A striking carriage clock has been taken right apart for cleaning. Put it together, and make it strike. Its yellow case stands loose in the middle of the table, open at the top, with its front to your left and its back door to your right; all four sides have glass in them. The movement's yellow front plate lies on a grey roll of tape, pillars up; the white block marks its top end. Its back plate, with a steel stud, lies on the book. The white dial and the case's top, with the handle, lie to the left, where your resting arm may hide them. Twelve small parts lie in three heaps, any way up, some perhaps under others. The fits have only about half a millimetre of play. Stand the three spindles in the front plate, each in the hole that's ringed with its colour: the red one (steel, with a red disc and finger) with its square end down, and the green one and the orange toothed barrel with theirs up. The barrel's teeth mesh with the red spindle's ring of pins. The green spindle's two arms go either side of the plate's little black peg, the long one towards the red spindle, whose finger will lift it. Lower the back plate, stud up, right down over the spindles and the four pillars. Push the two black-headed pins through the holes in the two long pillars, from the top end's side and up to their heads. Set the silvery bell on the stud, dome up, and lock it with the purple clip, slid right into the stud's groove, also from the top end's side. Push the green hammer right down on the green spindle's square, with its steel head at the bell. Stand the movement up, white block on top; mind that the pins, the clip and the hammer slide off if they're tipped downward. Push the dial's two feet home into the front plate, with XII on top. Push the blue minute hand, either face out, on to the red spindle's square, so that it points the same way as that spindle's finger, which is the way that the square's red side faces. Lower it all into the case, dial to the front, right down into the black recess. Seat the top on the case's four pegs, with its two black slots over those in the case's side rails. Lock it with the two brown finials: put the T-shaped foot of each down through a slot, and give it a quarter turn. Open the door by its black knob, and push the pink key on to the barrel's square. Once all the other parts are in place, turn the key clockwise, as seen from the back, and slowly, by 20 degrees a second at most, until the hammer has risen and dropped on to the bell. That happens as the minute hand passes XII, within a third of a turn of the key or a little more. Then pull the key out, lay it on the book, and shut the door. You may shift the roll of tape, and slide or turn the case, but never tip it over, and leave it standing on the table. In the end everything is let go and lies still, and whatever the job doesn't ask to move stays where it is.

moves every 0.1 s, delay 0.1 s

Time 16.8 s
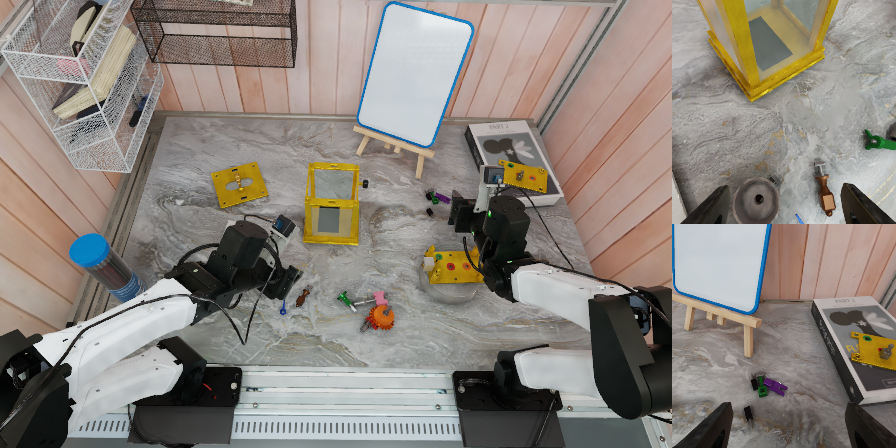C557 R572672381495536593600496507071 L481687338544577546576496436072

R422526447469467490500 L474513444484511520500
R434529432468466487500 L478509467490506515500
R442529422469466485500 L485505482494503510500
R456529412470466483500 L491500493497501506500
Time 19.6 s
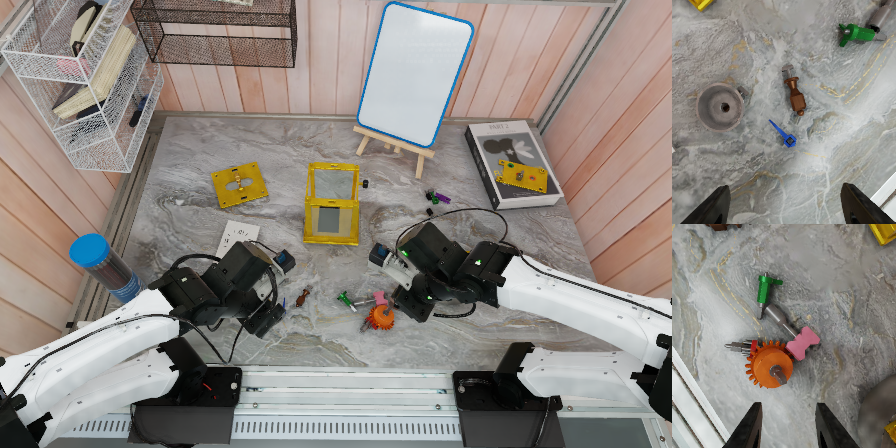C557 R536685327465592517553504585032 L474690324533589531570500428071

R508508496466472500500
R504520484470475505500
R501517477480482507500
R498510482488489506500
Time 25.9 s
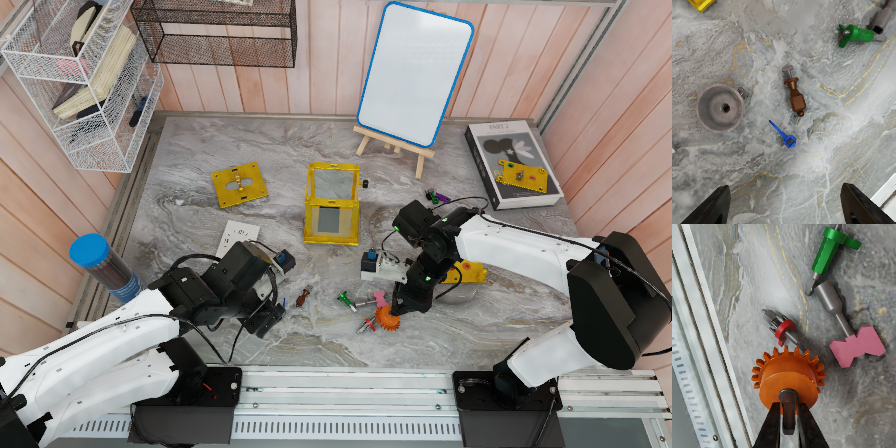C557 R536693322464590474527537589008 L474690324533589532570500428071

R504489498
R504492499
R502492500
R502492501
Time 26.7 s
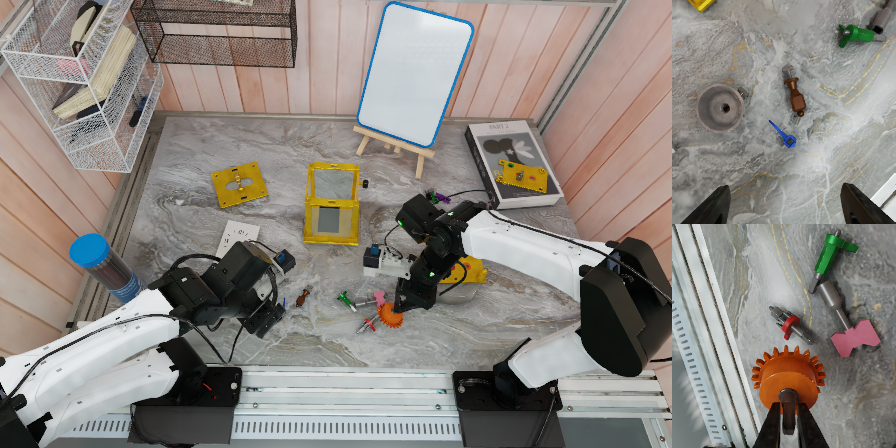C557 R537689323464590474529537588008 L474690324533589532570500428062

R497490581502545498493 L530481504489501502479
R501499589500550498493 L542478504483500505500
R509512589498552499493 L559482504477499507500
R514518589499552500493 L567488502474498509500
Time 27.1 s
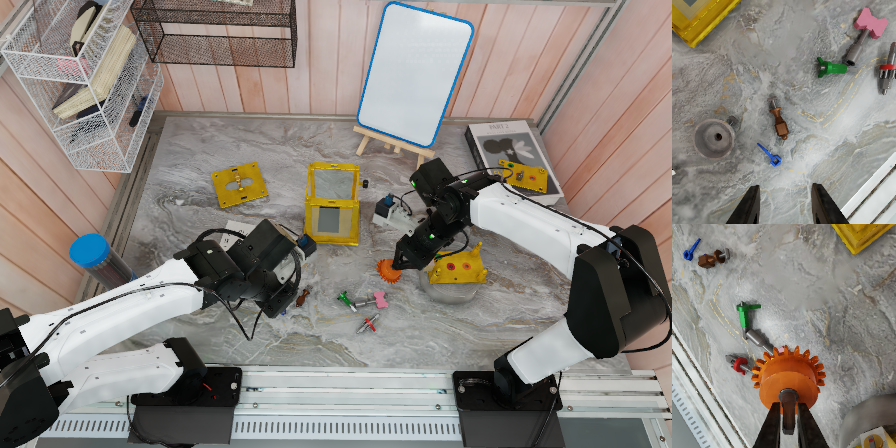C557 R538685349457590496567535565008 L489682329530593521568495427033

R518524586500550502493 L570503495472496511500
R519527585502548504493 L570513490471495514500
R512526561503533504493 L563528482472494516500
R504523539503520503493 L556538477473493518500
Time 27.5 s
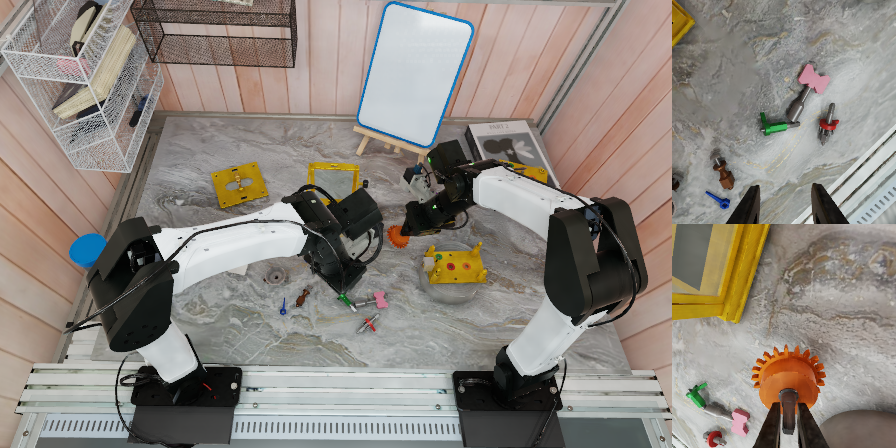C557 R546692369459590512588536531008 L514682332523597502569485429033

R496518521504509502493 L533540477478493517500
R492519511503504501493 L516537481482494515500
R494521505 L497527485488495512500
R495522502 L491518489492496508500
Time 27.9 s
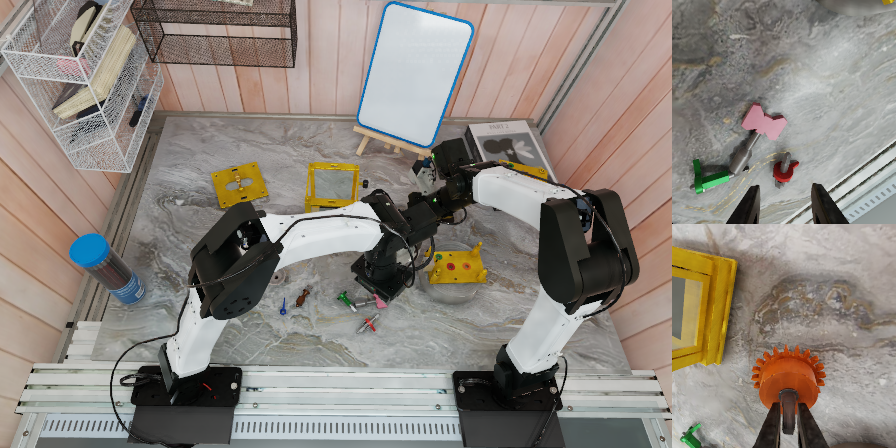C557 R547694376458589520590537522008 L530693329512598486573482434033

R497518501 L488511490494497506500
R498515501 L489509491494498506500
R498514501 L489509491495498506500
R498514500 L489509491495499506500
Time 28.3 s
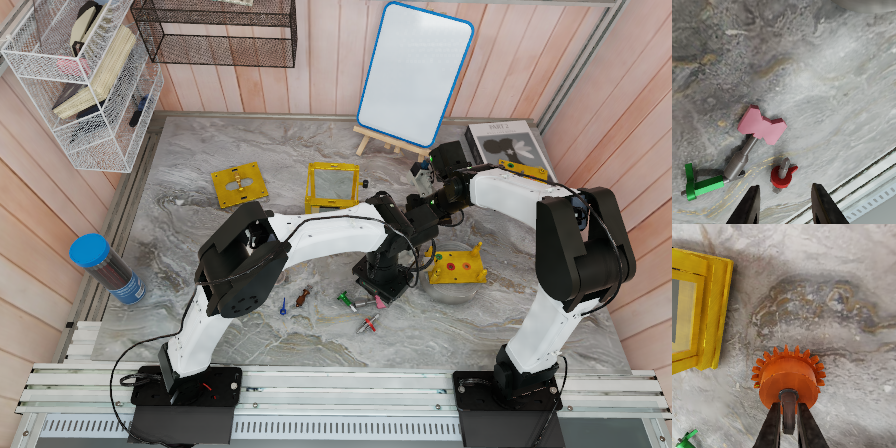C557 R546696376458589520590537522008 L530695329511598484575481436033

R498514500 L489509491495499506500
R498512499 L488509492495499506500
R499507500 L489509492495499506500
R499502501 L490508493496499505500
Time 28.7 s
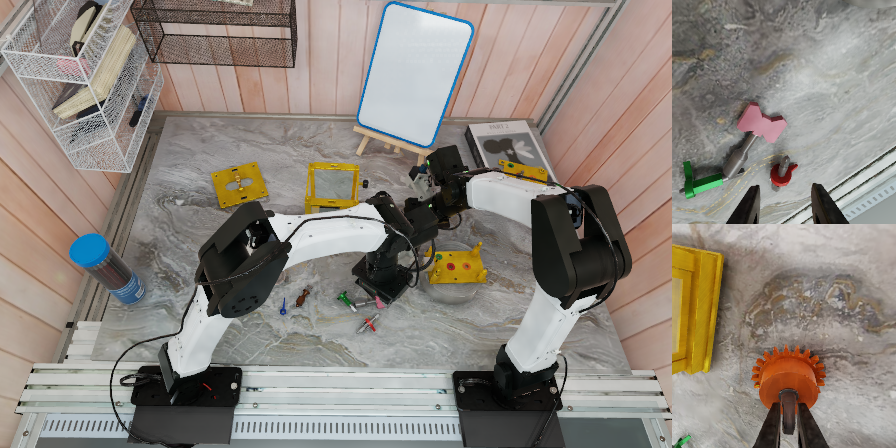C557 R546699376459589519591537521008 L530695328510598483575482437033

L493506494497499504500
L496503497
hold
hold
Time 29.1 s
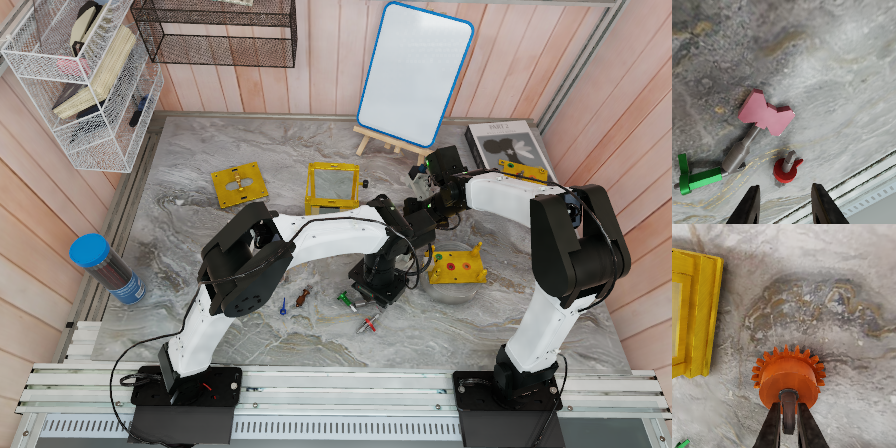C557 R546699377459589520591537521008 L528697327506598480577483438033

hold
hold
R500500499499499500514
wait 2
R500500499499500500489
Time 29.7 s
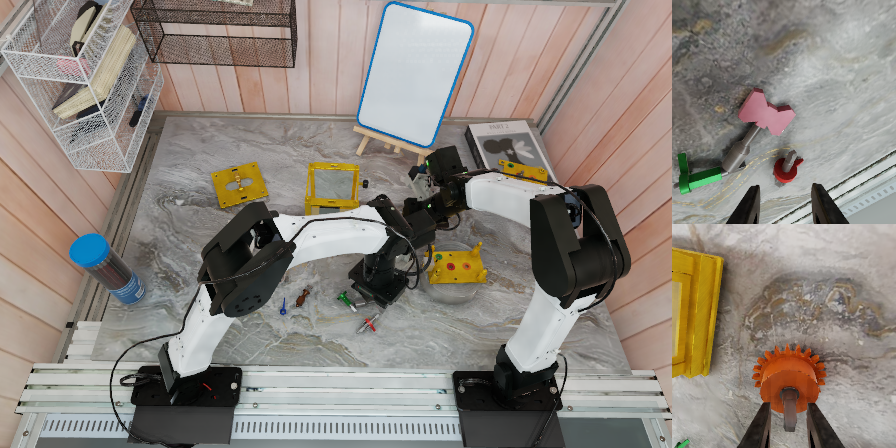C557 R546699377459589520591537521021 L527697327505598480577483438033

R500500499500500500489
R500500500500500500494
hold
hold
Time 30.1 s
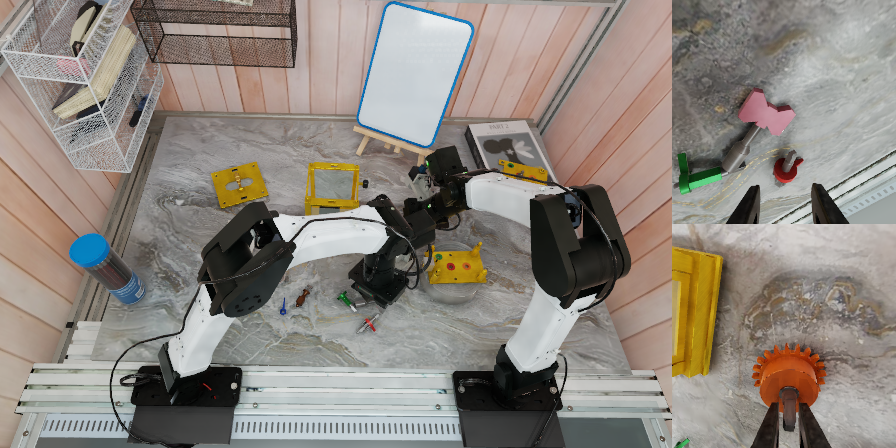C557 R546699376459589520591537521010 L527697327505598480577483438033

hold
R500499500500500500521
R500500500500500500521
R500499500500500500512
hold
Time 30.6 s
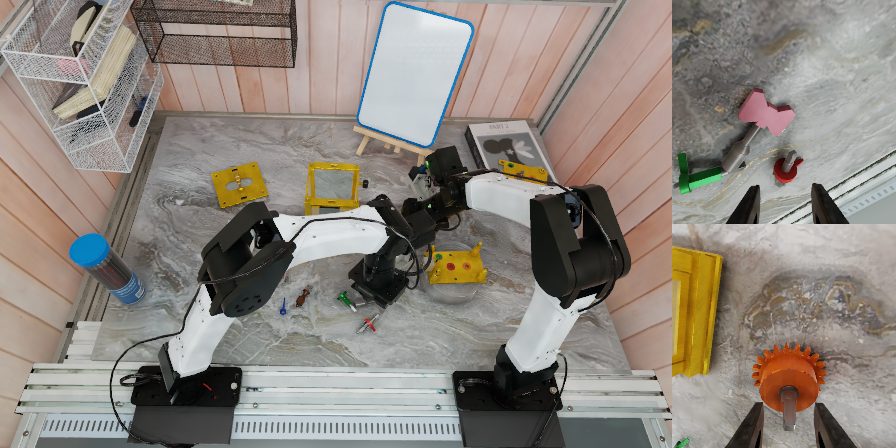C557 R546699376459589520591537521031 L527697327505598480577483438033

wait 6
L500503498500503498500
L500505497500506497500
L499513491498515495500
L498519485497524493500
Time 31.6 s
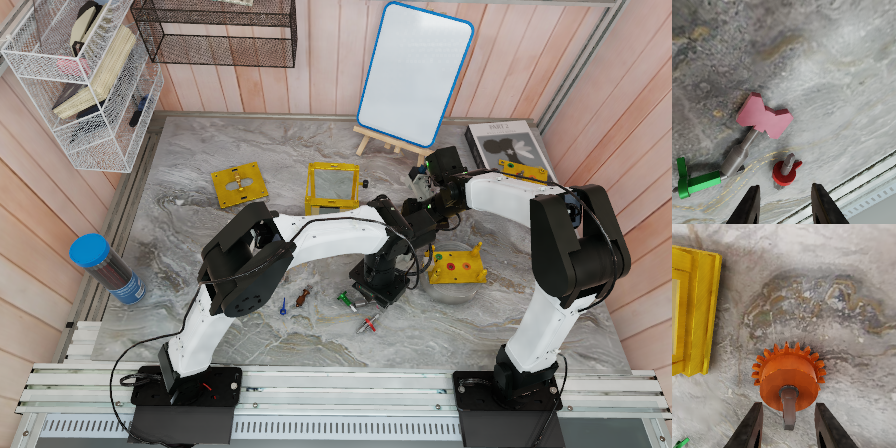C557 R546699376459589520591537521031 L528698327506598480575482436033

L498522484496525492500
L500522485497524491500
L503519488498517493500
L503517490499511495500
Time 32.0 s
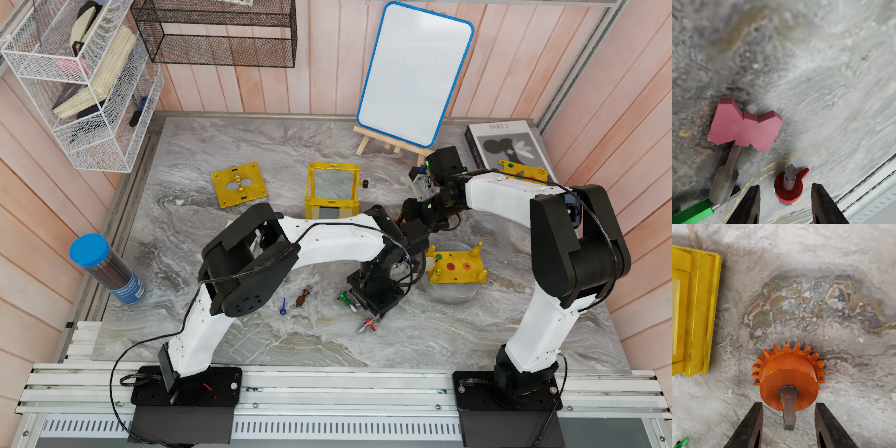C557 R546699376459589520591537521031 L527704323508597475559475423033

L503513492499507497500
L501510493499505498500
L500507494499504498500
L499505494499504499500
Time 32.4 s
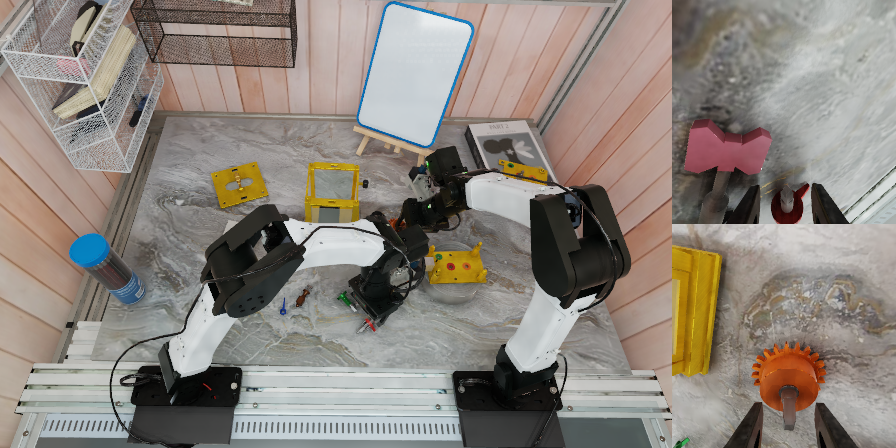C557 R546699376459589520591537521031 L528706323509596475556474421033

L498505493499503500500
L498504493499503500500
L498504493499503500477
L498503495499502500477
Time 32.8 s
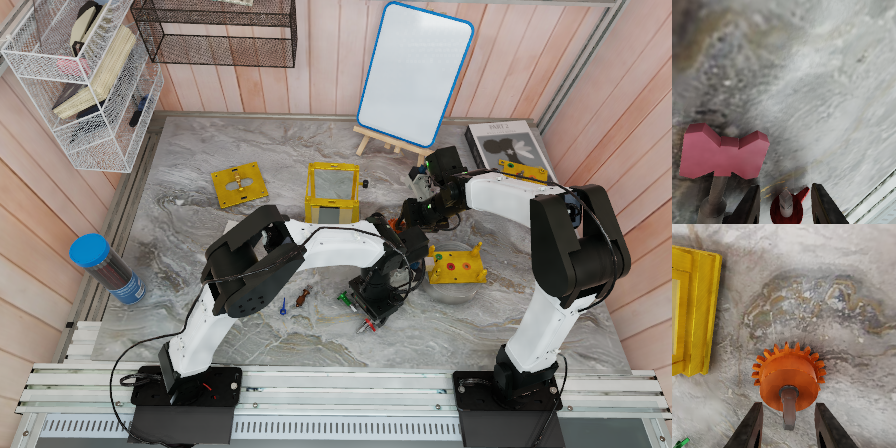C557 R546699376459589520591537521031 L528707322509596475555474421028

L498502496499502500488
hold
hold
hold
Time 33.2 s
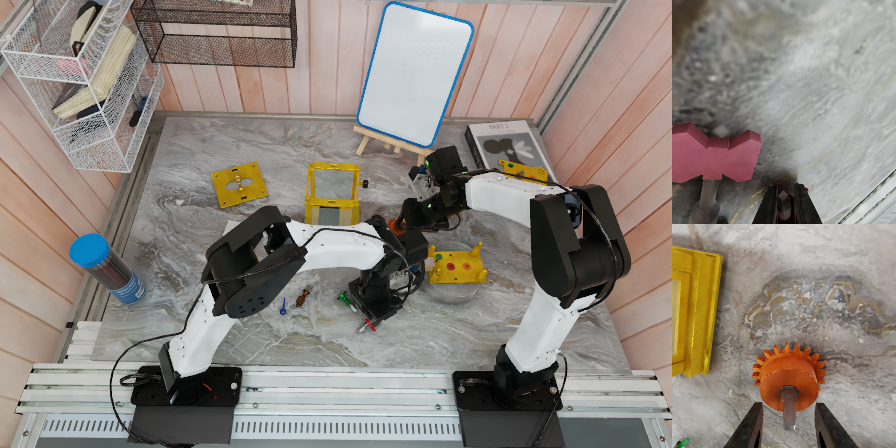C557 R546699376459589520591537521031 L528707321509596474553474420011

hold
hold
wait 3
L499500499500500500489
L499500499500500500489
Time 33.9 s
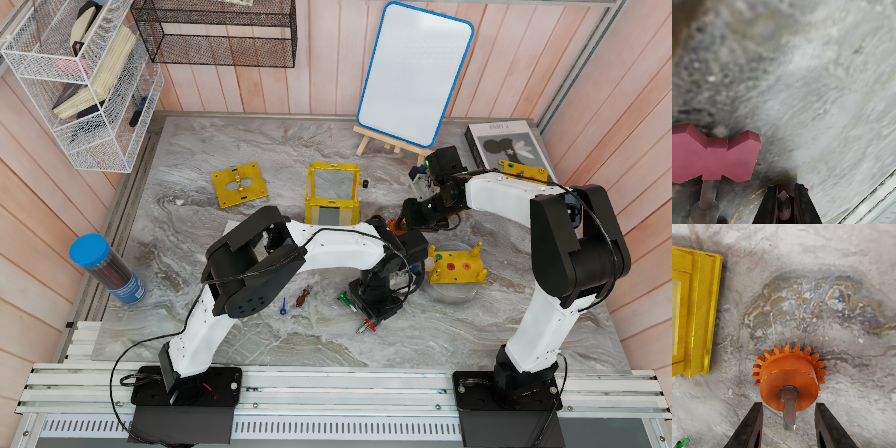C557 R546699376459589520591537521031 L528707321509596474553473420009

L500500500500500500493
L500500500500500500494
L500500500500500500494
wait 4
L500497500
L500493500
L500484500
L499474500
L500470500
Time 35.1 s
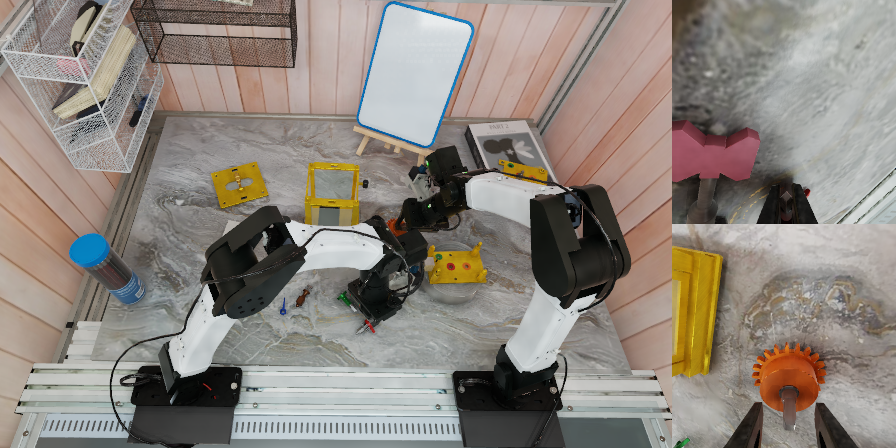C557 R546699376459589520591537521031 L527707321508596473553473420007

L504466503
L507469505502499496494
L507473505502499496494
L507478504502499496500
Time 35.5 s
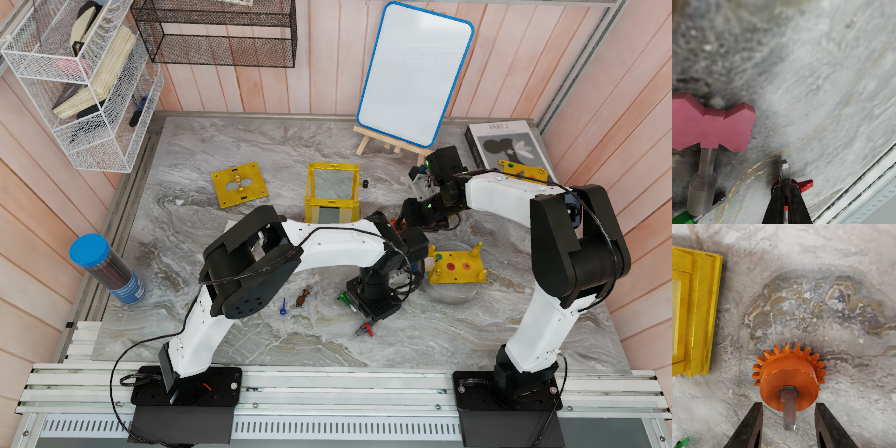C557 R546699376459589520591537521031 L526704320506596472554473420000

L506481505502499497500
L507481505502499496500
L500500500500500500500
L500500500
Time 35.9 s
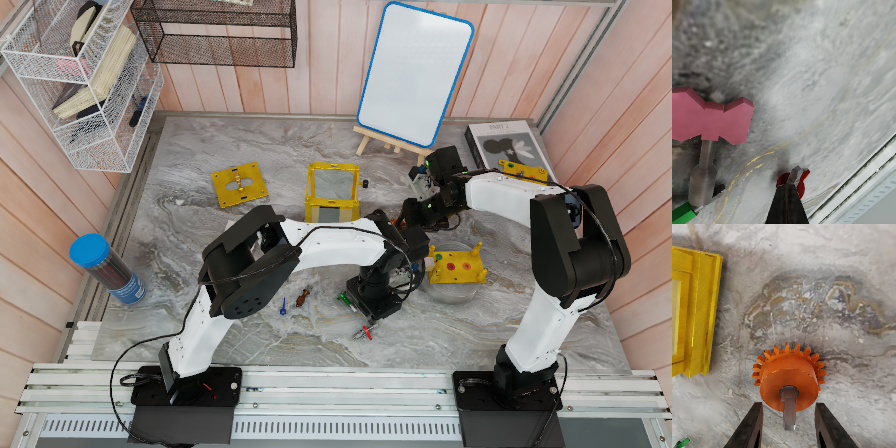C557 R546699376459589520591537521031 L526703320505596472554473420000

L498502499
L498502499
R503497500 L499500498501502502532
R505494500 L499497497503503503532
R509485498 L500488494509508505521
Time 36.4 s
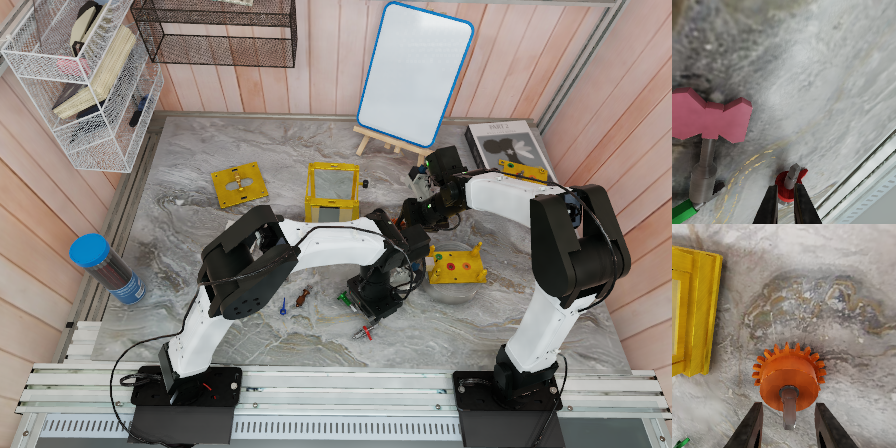C557 R546699376459589519591537521031 L526702320505596472554473420020

R512477496 L501480493515512507500
R515453490506500510507 L499480497518513507500
R516434485511499519507 L495483503518513507500
R515420477516496527500 L492492510514508505500
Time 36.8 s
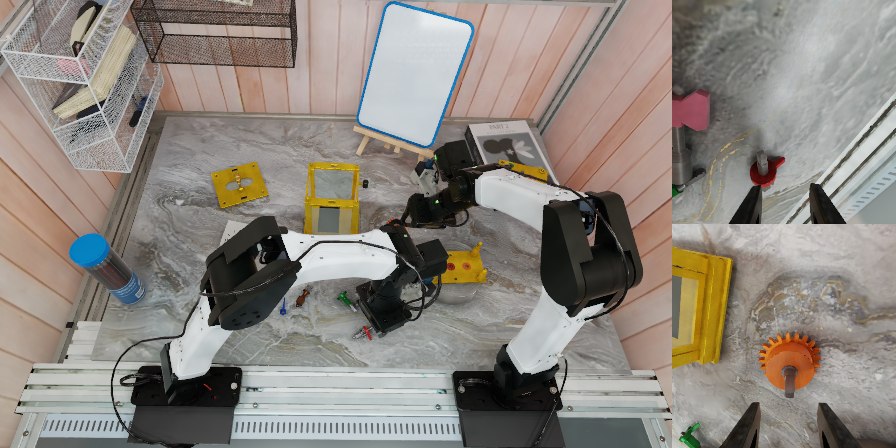C557 R549691375456587523590539521036 L528698314498598481544483412031

R512419470519492530500 L492500514510504504500
R507422467521489530500 L494501513507501502500
R505424465522486529500 L495501510505500501500
R504423466525484527500 L496501509504500501500
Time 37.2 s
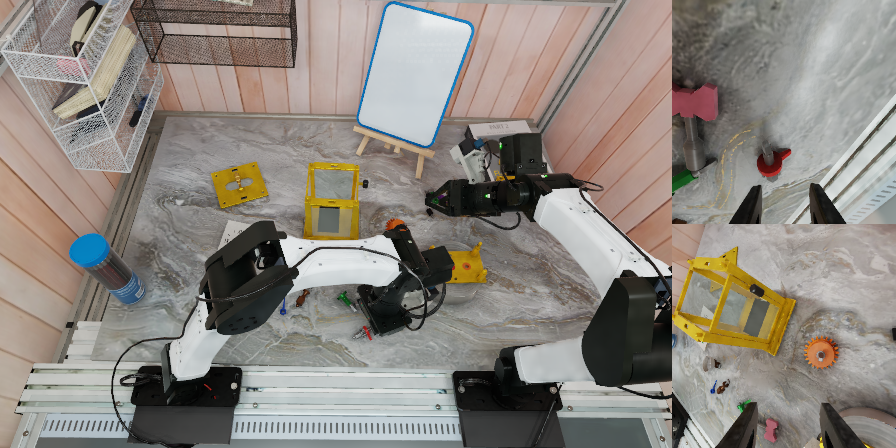C557 R555662369435564541576555535038 L527697315495599488540491409031

R504421466527483526500 L496500508503500501500
R502426467527482522500 L497500508503500501500
R500429468527482519500 L497500508503500501500
R498444475522484514500 L497500507503500501500
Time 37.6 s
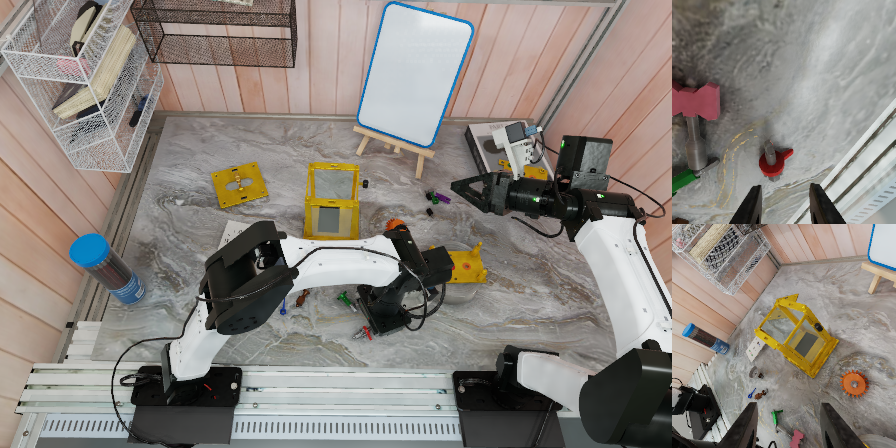C557 R559635360418532547557555561038 L526698315494599489540492409031

R499456481518487510500 L498500506
R498474488512491506500 L498500504
R499486493507494504500 L499500502
R499493495504496503500
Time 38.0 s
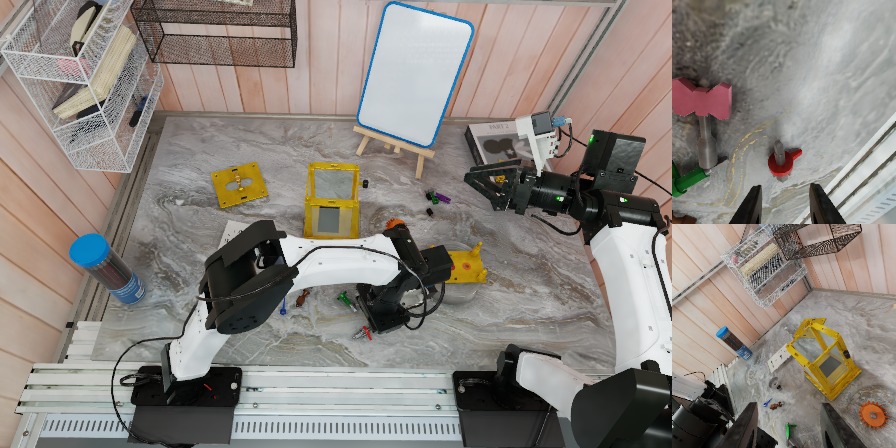C557 R559626356412520543547551572038 L526698317494599491540494408031

R500495497504498502500
R501496498503499501500
R501496499503499501500
hold
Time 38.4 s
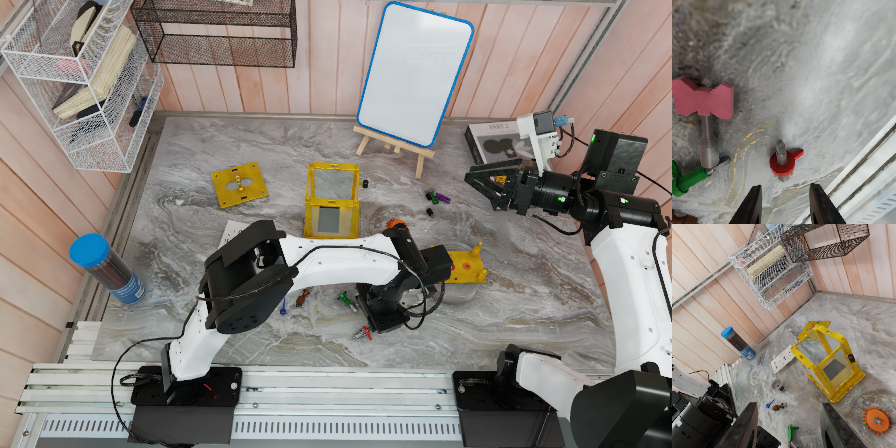C557 R558624356411518542545550574038 L526698317493599491540494408031

hold
hold
R500502500
R500503500
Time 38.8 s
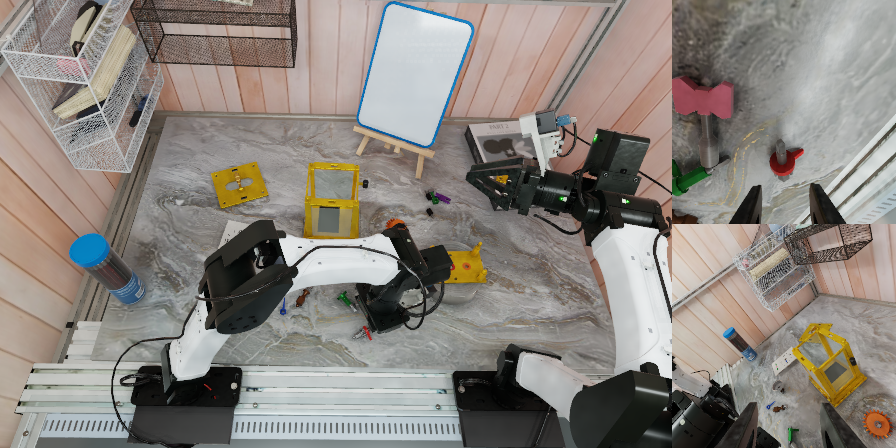C557 R558623355411517542544549575038 L526698317493599491540494408031

R500503500
R500503500
R500503500
R500502500
hold
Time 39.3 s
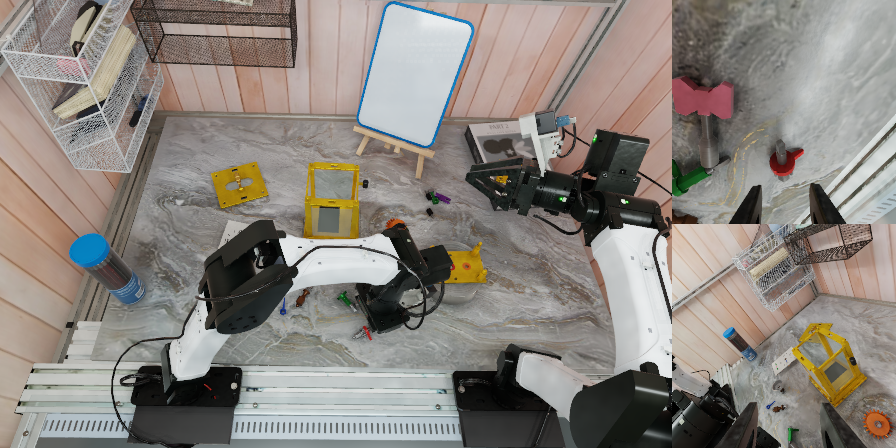C557 R558624355411517542544549575038 L526698317494599491540494408031

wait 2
L500502500
L500505500500500499500
L501512501500500497500
L501518502501499495500
L503520503501499495500
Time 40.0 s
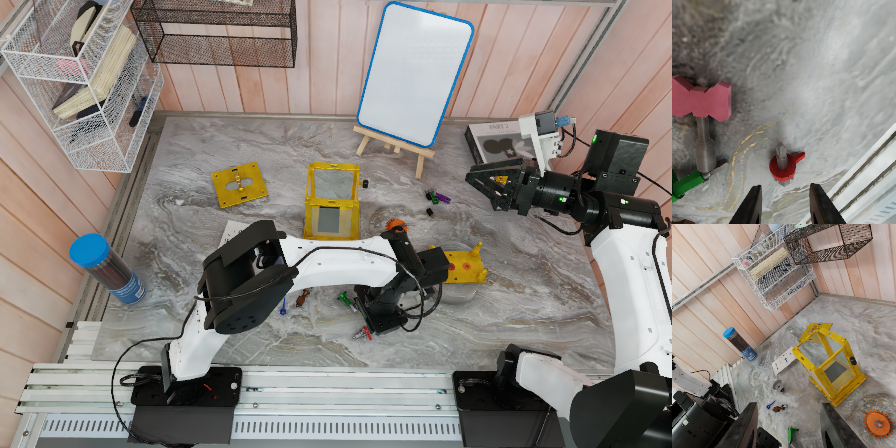C557 R558624355411517542544549575038 L524701317494599491540494408031

L506519504501499495500
L509514503501500495500
L508513500501501497500
L506511499
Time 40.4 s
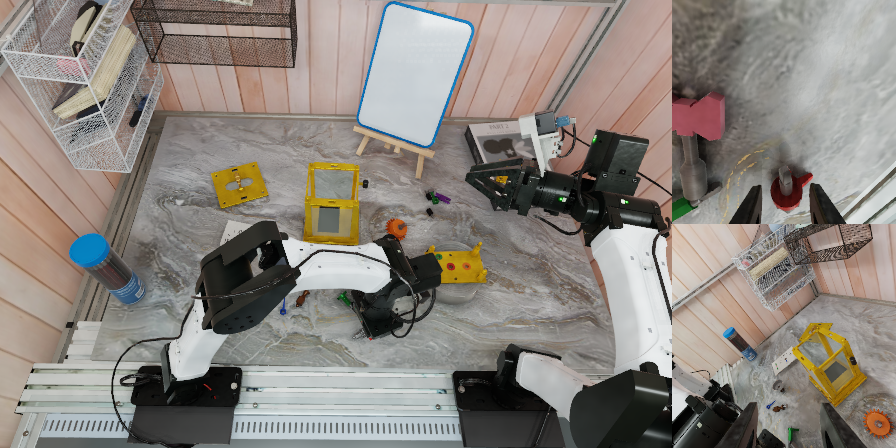C557 R558624355411517542544549575038 L525705317497600492540494409031

L504510499
L502509499
L500509499
L500508498
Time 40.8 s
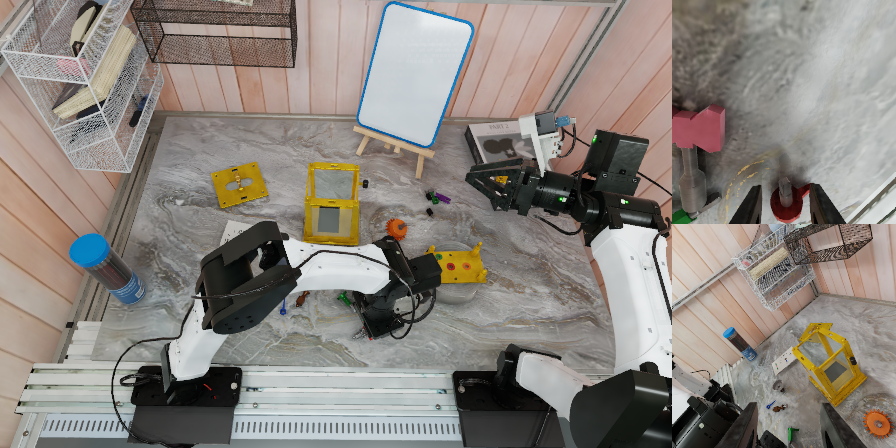C557 R558624355411517542544549575038 L526706317500600493540494408031

L500508498
L500508498499500501479
L499508499499500501479
L499507498499500501488
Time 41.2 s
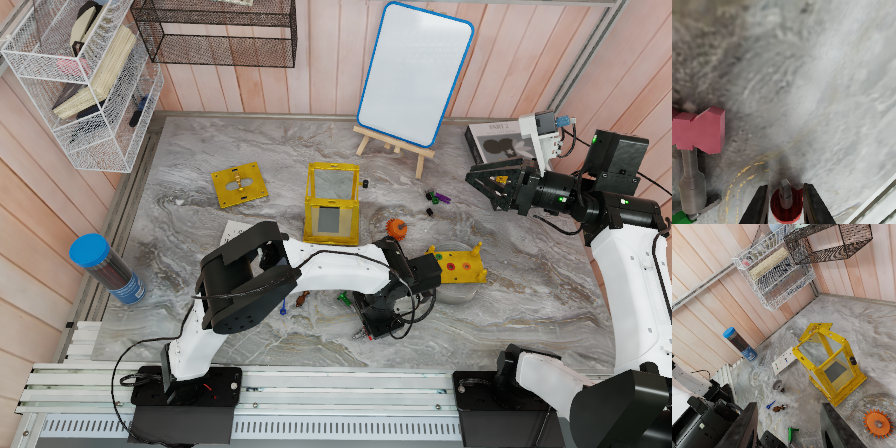C557 R558624355411517542544549575038 L526706318500600493540494408017

L499506498
L499506498
L499505499
L499503499
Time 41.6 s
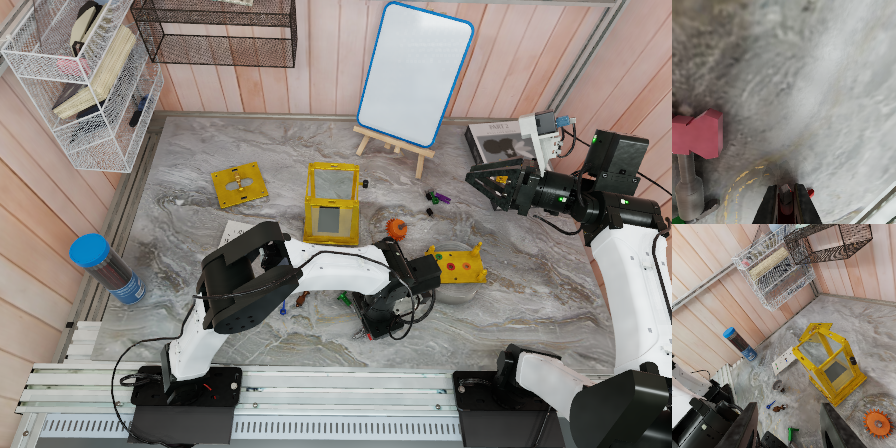C557 R558624355411517542544549575038 L526707317500600493540494408011

hold
hold
hold
hold
L500500500500500500489
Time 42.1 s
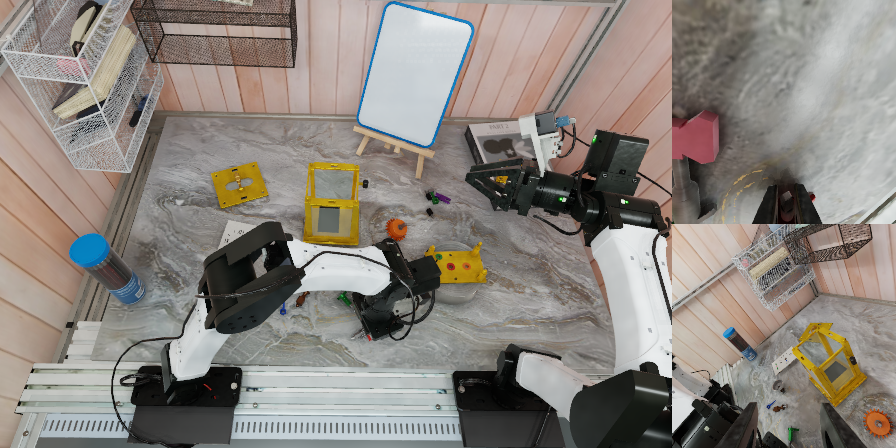C557 R558624355411517542544549575038 L526708317499600493540494409011

L500500500500500500489
L500500500500500500493
L500500500500500501493
L500500500500500501493
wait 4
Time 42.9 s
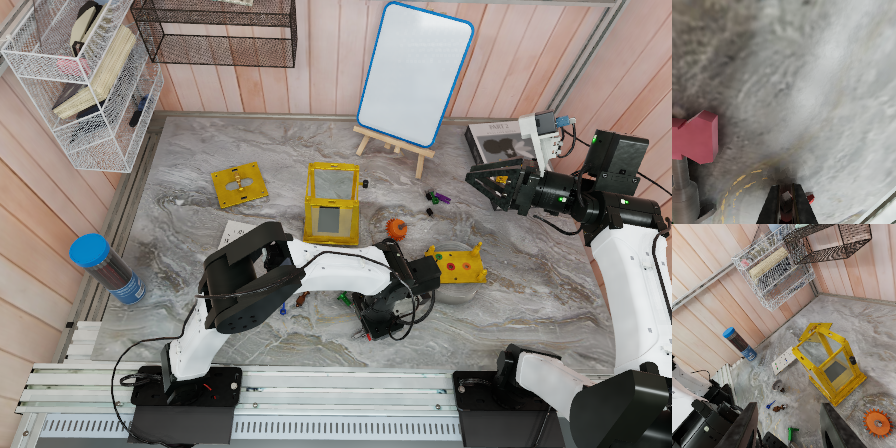C557 R558624355411517542544549575038 L526708317499600493540494409008

hold
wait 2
L500496500
L500493500
L500484500
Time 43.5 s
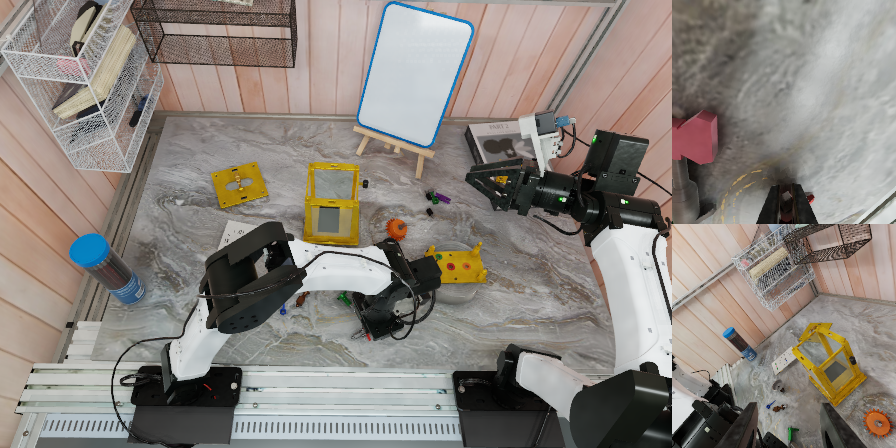C557 R558624355411517542544549575038 L526708317498600492540494409008

L501476500
R493501499502500495500 L498462511499488495493
R486502499504500489500 L493451522498475492493
R469504497512499477500 L487436537496455487493
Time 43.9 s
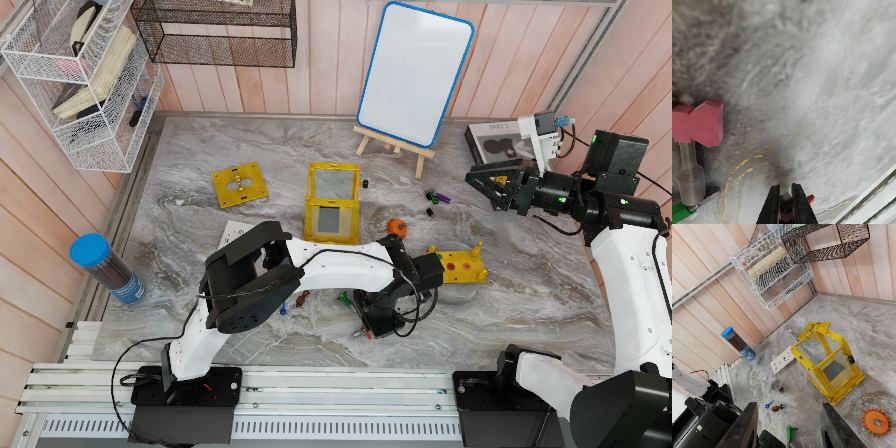C557 R558625355411519542546548575038 L525704318497600491543493410008

R457503496519498468500 L484424551494440483493
R450503497528499461500 L483419555491431481494
R451505502534502458500 L484421552488428480494
R452507508540505458500 L484423549484428479494
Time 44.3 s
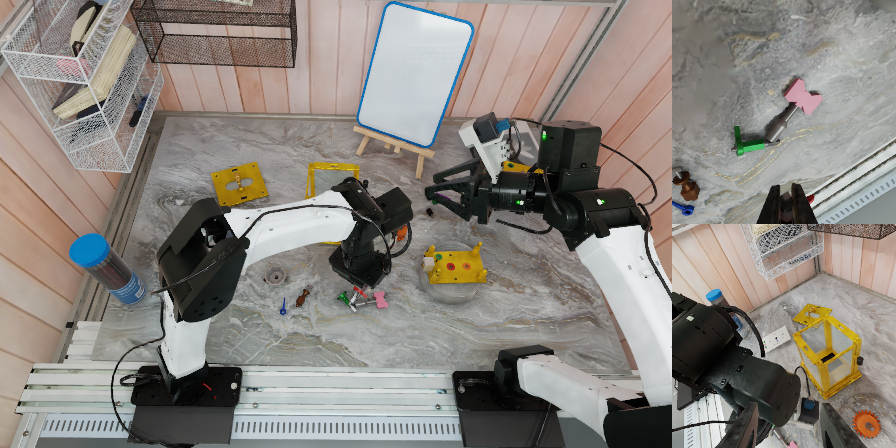C557 R540627350415538537547521586038 L519685335517598490584480449007

R453507514545507459500 L484424547481429479494
R466507528539510468500 L484422548479430477494
R477503540532512478500 L483421549478431475494
R492495543523513490500 L485424543478438475494
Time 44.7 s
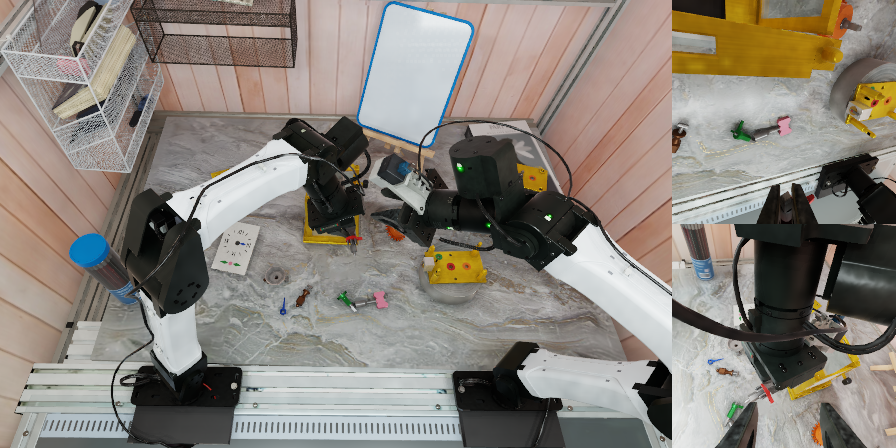C557 R521634347430554547539474588038 L513665354540592495590462521007

R495488533516509497500 L487427538479444475494
R495484520511505501500 L493440525483458479494
R494485512508502502500 L496454516487469483494
R494488509506501503500 L499471505491482488494
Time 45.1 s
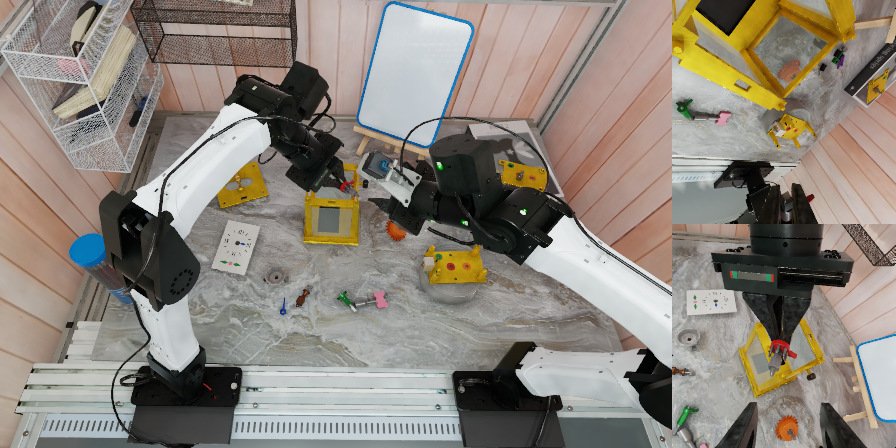C557 R522635355440553560544460580038 L508646368558581507553456572007

R493488507505500503500 L500480501495490492494
R493489506504500503500 L501484500499494494494
R494490505503500503500 L501484501501497495494
R494491505503500502500 L500484502503498495494
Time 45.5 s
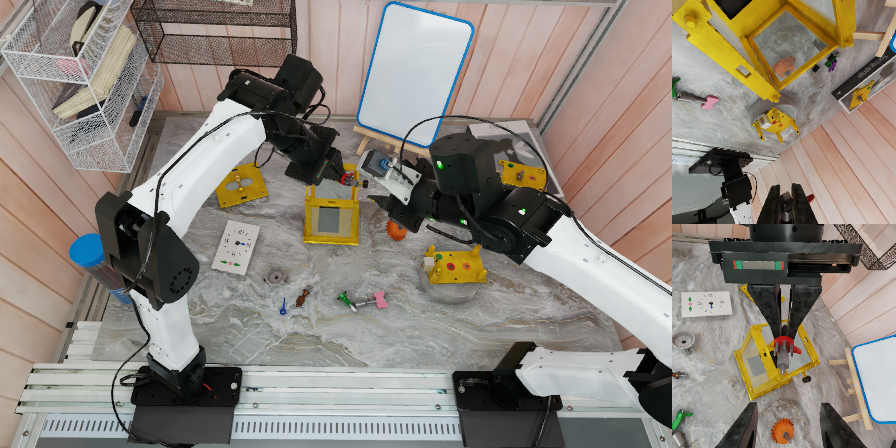C557 R521634356440552561544458579038 L508645368559580507546460579007

R495492503502500502500 L500484502503498495494
R497492502 L500486502503499496494
R499494500 L500487502504499497494
R500497500 L501488501504500497494
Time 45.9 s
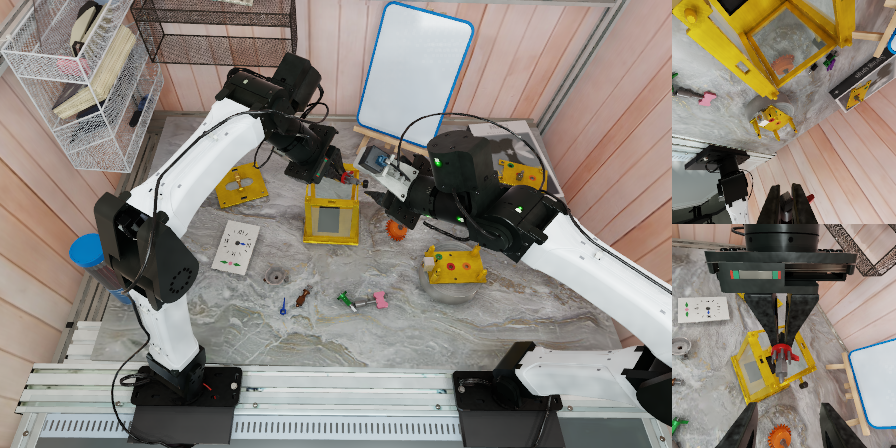C557 R520632357439549562545457578038 L508644369561579507544459580007

L500491500503500498494
L500496501
hold
L500503501
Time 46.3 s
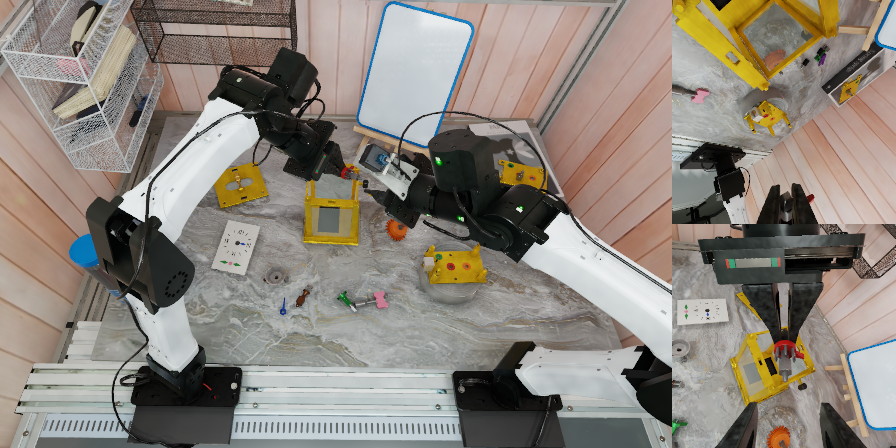C557 R520632357439549562545457578038 L508641368563577510543456579007

L500503501
L500503501
L500503500
L500503500
L500503500
L500503500
L500503500
L500503500
R499502501 L500503500
R497504503 L500503500
R492508508500499499500 L500503500
R487512513 L500503500
R484512515501498499500 L500502500
R484510516 L500502500
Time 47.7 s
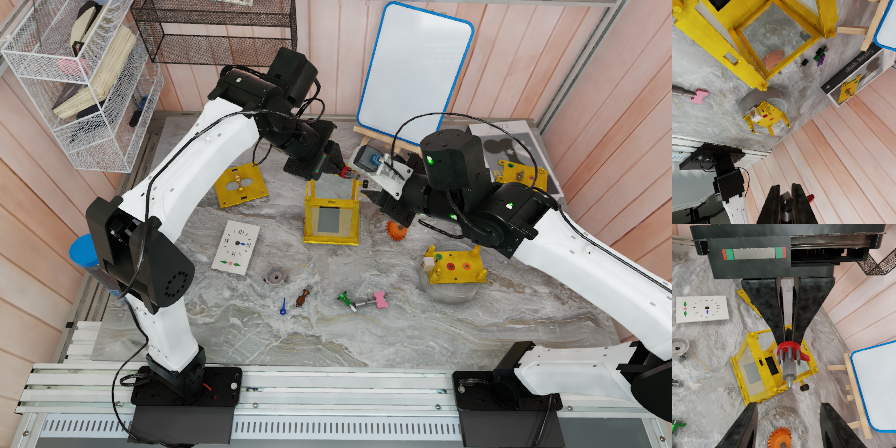C557 R518636360440552561544458579038 L508641369563577510543456579007

R486504513 L500502500
R488501512502499503500 L500502500
R491498509502499503500 L500502500
R493497507502499503500 L500502500
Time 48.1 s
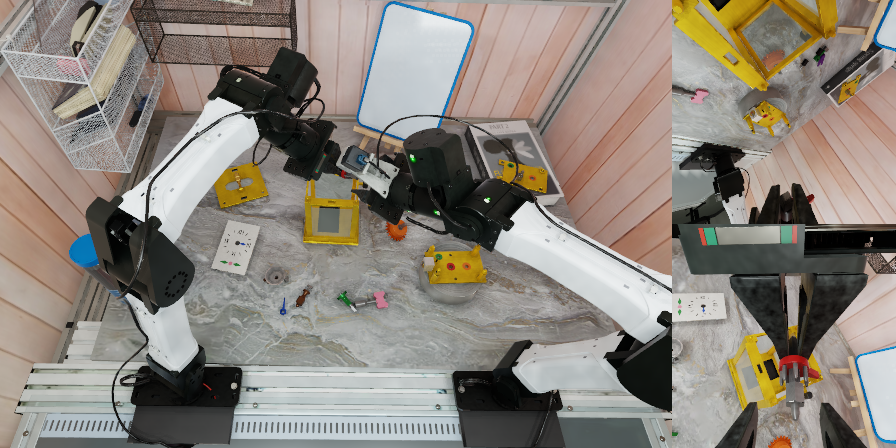C557 R515639362440552561543457579038 L508641369563577510543456579007

R495496505 L500502500
R496497503 L500502500
R497498503 L500502500
R497498502
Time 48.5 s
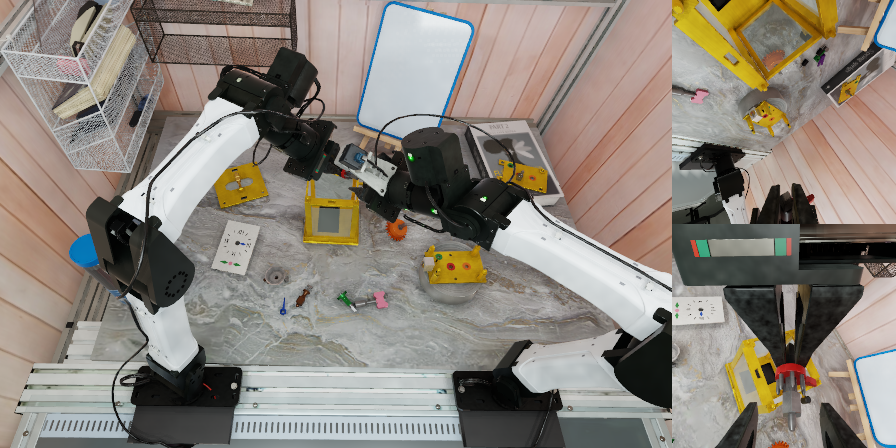C557 R514638363440551561543456579038 L508641369563577510543456579007

R497499503500499501474
R497500501500499501474
R498500501500499501486
hold
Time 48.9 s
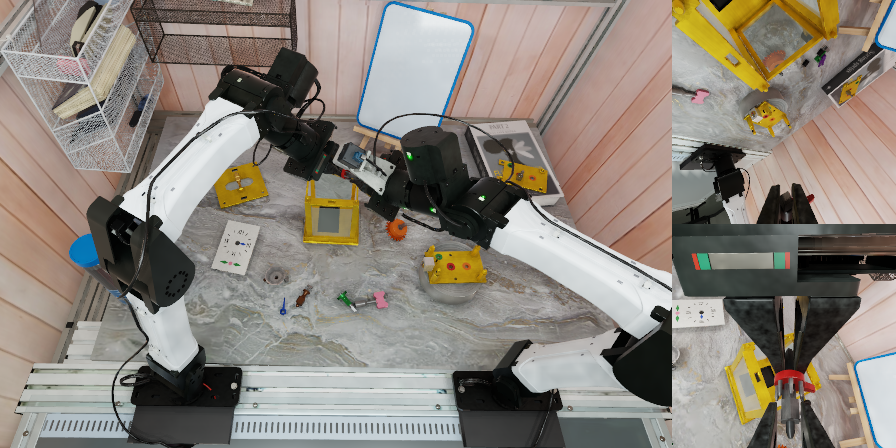C557 R513638364438550561543457579012 L508641369562578509543456579007

hold
hold
hold
hold
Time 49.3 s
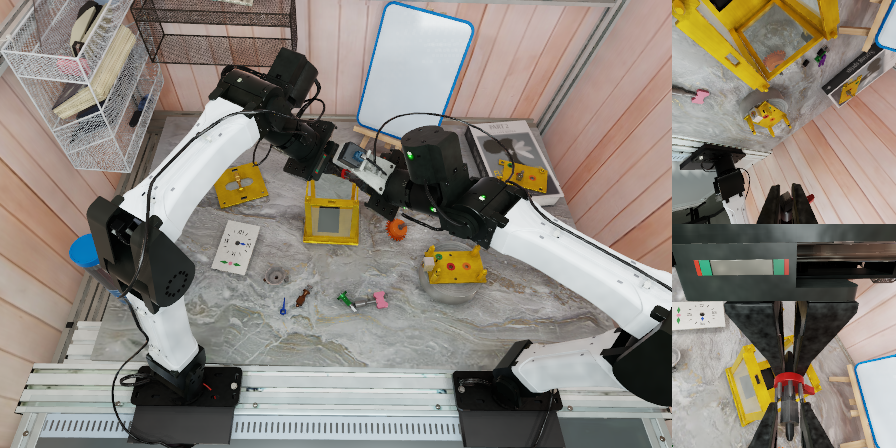C557 R513637364438550561543457579012 L508641369562578509543456579007

hold
R501502500
R501502500
R501502500500501499488
R501502500500501499488
